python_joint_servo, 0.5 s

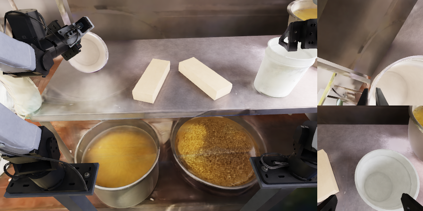R joints -20 43 44 -35 -16 -12, 270 -354 225, 83 0 -56, 0 -100 0, 92. L joints 6 76 29 39 22 59, 399 294 204, 95 -27 -14, -26 -49 -83, 11. Camera -210 40 471, 70 0 -71, -3 -100 -2
right.servo_j([-0.353, 0.756, 0.761, -0.610, -0.278, -0.212])
right.gripper.move(0.092)
left.servo_j([0.113, 1.319, 0.507, 0.684, 0.386, 1.037])
left.gripper.move(0.011)

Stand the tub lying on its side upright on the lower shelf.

left.servo_j([0.022, 1.156, 0.579, 0.373, -0.049, 0.434])
left.gripper.move(0.005)
